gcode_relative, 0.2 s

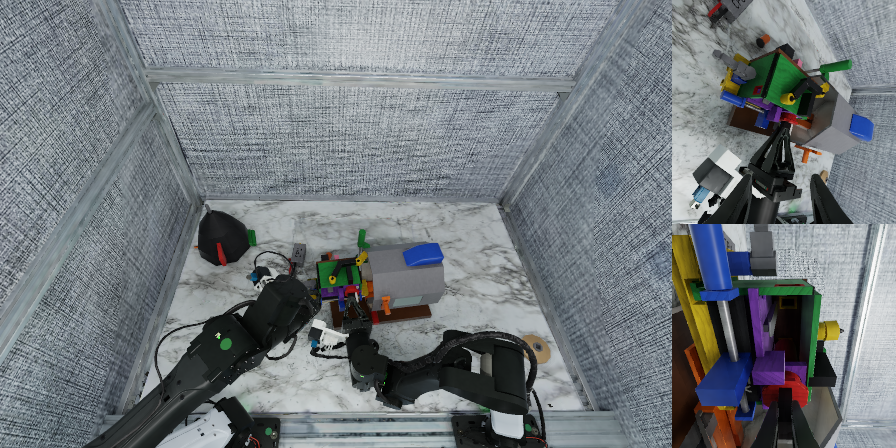R 267 35 141, 99 12 -2, 2 0 100, 10. L 214 133 257, 64 -39 -67, 36 -62 70, 42. Camera -92 98 900, 63 -3 -78, -1 -100 3

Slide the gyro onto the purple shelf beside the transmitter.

T1 G91 G1 X4.2 Y-0.3 Z0.7 A0.0 B0.0 C-0.2 S6.0
T2 G91 G1 X0.0 Y0.0 Z0.0 A0.0 B0.0 C0.0 S43.1
